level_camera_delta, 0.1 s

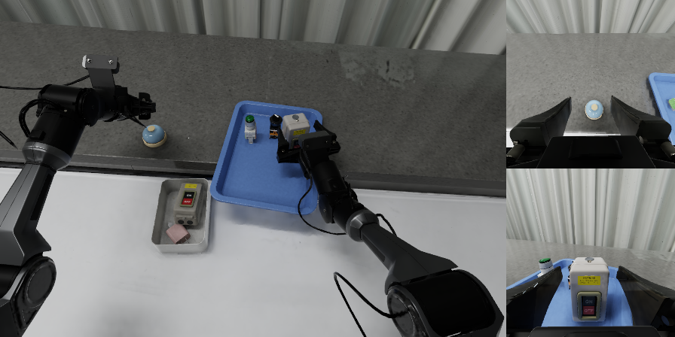R 109 506 475, -22 -3 97, 97 2 22, 85. L -273 450 501, 1 64 77, 100 3 -5, 66. Camera 689, 0 82 58, 100 0 0

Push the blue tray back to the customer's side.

R503453477512499504501 L500499499500500500494
